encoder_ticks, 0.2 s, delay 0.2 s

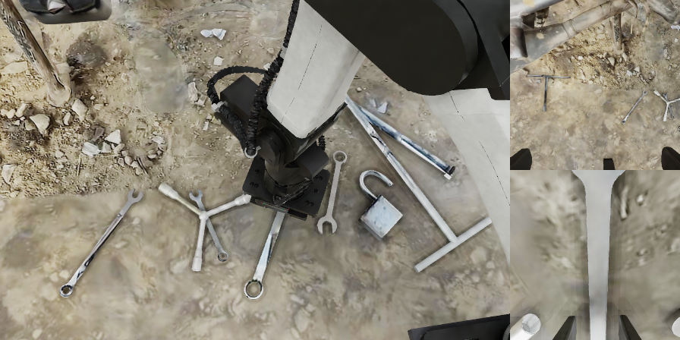R joints 36 139 56 -8 2 64, 253 -106 17, 1 -4 -100, -48 -88 2, 31. L joints 12 76 98 -84 6 12, 272 321 509, 47 -1 -88, -3 -100 0, 94. Camera 0 -5 698, 42 -9 -90, -15 -99 3
2457,3630,2686,1963,2073,2779,31,2189,2916,3158,1095,2118,2188,94

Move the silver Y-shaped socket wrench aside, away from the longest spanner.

2458,3561,2671,1911,2073,2769,32,2189,2916,3158,1095,2118,2188,94
